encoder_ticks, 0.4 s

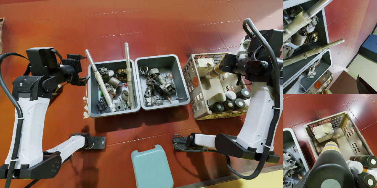R joints -9 85 115 -80 11 5, 325 -392 377, 60 -28 -75, -33 -94 9, 56. L joints -1 71 85 -57 17 -90, 327 257 330, 70 -30 -65, 69 1 73, 87. Camera 6 4 818, 37 -2 -93, 1 -100 2
1944,3018,3351,1140,2176,2104,56,2039,2854,3011,1395,2245,1019,87

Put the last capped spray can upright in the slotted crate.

1893,3056,3275,1152,2128,2117,16,2117,2820,2970,1414,2204,1065,88
